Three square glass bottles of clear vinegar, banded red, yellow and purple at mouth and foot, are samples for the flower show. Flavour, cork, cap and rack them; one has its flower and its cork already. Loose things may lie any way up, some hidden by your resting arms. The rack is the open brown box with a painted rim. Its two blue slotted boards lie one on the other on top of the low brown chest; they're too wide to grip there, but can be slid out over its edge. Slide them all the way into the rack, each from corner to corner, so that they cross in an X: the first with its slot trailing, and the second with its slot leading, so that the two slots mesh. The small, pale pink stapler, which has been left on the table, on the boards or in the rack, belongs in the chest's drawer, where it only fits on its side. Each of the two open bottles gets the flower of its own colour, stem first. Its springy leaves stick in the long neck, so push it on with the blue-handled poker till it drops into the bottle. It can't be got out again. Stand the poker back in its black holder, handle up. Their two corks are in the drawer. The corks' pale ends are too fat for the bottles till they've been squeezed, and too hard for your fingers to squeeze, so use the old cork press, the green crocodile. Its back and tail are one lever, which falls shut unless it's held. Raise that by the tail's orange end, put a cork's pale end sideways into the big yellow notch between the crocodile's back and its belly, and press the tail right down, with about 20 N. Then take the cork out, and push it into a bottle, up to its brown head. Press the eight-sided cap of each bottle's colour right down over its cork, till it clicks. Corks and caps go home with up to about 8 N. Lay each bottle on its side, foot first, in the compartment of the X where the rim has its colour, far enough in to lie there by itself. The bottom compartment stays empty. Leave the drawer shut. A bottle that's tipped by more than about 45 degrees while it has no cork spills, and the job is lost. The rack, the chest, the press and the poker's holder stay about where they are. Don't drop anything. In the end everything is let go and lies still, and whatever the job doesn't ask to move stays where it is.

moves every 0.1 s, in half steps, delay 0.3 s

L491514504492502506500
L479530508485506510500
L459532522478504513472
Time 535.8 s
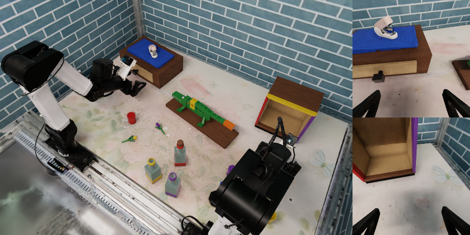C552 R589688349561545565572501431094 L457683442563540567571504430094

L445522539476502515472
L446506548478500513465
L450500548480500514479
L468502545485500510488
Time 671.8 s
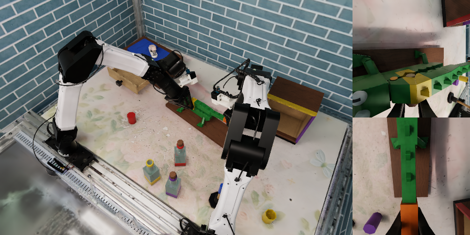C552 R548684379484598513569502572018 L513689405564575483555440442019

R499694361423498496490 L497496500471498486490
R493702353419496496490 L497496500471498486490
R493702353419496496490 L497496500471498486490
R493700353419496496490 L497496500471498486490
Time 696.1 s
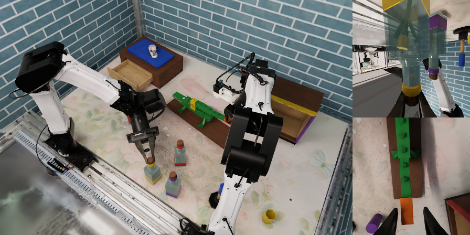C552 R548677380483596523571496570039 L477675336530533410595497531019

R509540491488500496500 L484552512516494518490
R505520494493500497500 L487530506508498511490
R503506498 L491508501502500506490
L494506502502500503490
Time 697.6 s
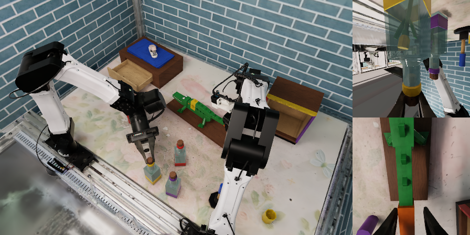C552 R549688378488598512570500572039 L477675336529533410595497530019

hold
hold
hold
hold
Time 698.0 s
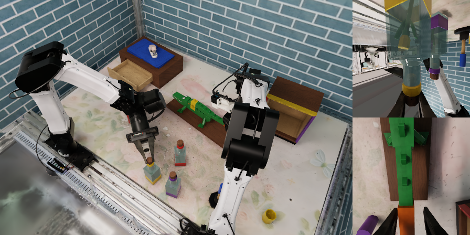C552 R549688379488598512570500572039 L477675336529534410595497530019

hold
hold
R499480488497500502500 L500502500498500501516
R499462478492500503500 L500502500498500501516
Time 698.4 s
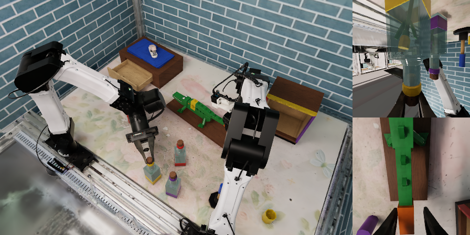C552 R549688379487598512570500572039 L477675336529534411595497530019

R504448485498500501500 L489496505498502504512
R507444495502500499500 L480482509495504503500
R507460495 L486462518496504498500
R505470494 L498444528497502490500
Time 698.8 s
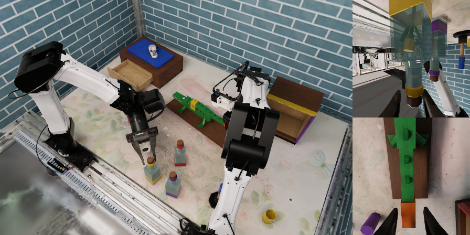C552 R549685378487598511569501572039 L476676337529537412595499531034

R503484490 L496440532507500465500
R503488490 L486442535519498444500
R503488493 L456450551533500425505
R504488495 L434462569543504415505
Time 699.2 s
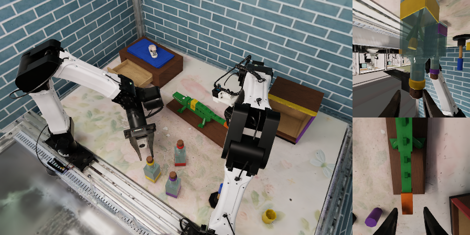C552 R549681379487598512569501572039 L474674340528539412595501531034

R505488497 L433474592552508414509
R503488498 L436482600556512416507
R500488497 L445486605561516420511
R500490497 L455482613565518422508
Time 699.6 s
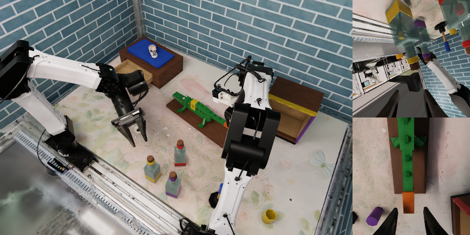C552 R549681378486598511569502572039 L466666354548543423586461532041

R500492497 L469480625572518425513
L476484635574516428509
R500506497 L480490642577516433513
R500508497 L486492645579516439508
